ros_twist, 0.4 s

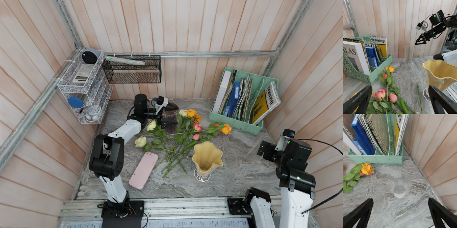R 190 -388 253, 74 -32 -59, -40 -92 0, 92. L 365 41 279, -9 -100 -2, -100 9 1, 92. Camera -130 68 895, 63 -1 -77, -2 -100 -1

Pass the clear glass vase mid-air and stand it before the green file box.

right_twist: {linear: {x: 0.000, y: 0.001, z: 0.001}, angular: {x: 0.00, y: 0.00, z: 0.00}}
right_gripper: {position: 0.092}
left_twist: {linear: {x: 0.000, y: 0.000, z: 0.000}, angular: {x: 0.00, y: 0.00, z: 0.00}}
left_gripper: {position: 0.092}
